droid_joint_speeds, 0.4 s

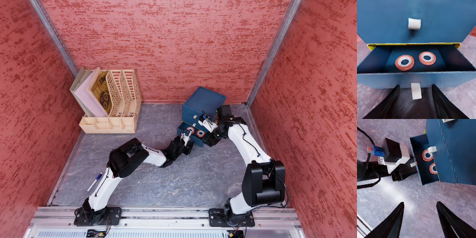R joints 6 88 71 -52 -17 -35, 341 -218 162, 32 32 -89, 70 -71 0, 60. L joints -51 135 72 38 -16 -7, 406 -120 32, 77 -50 -40, -55 -84 -1, 59. Camera -124 -67 881, 64 1 -77, 1 -100 0

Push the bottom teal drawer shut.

[0.00, 0.00, 0.00, 0.00, 0.00, 0.00, 0.32, 0.05, 0.26, 0.60, -0.25, 0.03, 0.01, 0.31]
